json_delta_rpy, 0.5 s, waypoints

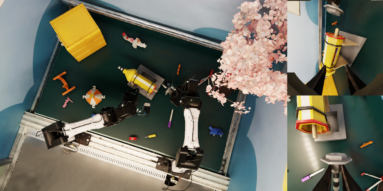R 397 -162 128, 20 45 -87, 93 -37 3, 22. L 331 19 152, 80 -24 -55, -58 -9 -81, 50. Camera 173 -67 1404, 12 4 -99, 30 -95 0

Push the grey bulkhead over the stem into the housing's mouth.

{"right": {"position": {"x": -33.9, "y": 24.3, "z": 4.5}, "rotation": {"roll": 2.2, "pitch": 1.1, "yaw": 6.0}, "grip": 0.00}, "left": {"rotation": {"roll": 0.1, "pitch": 0.0, "yaw": 0.0}}}
